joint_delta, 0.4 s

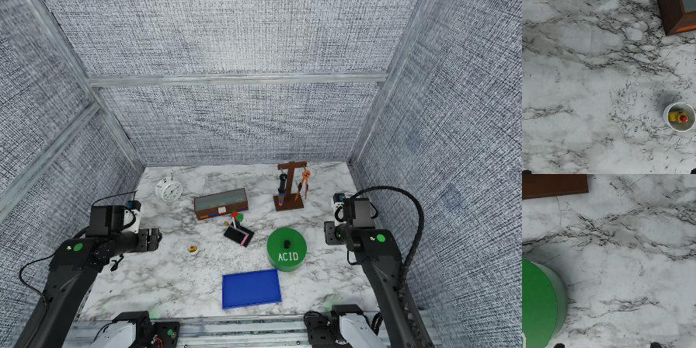R joints 0 56 57 -58 0 0, 249 -304 201, 54 0 -84, 0 -100 0, 49. L joints 1 57 57 -59 0 0, 244 308 200, 53 1 -85, 1 -100 0, 89. Camera -61 -66 846, 66 -1 -76, -3 -100 -1

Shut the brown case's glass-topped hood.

R500500500500500500501 L500495494517500499501
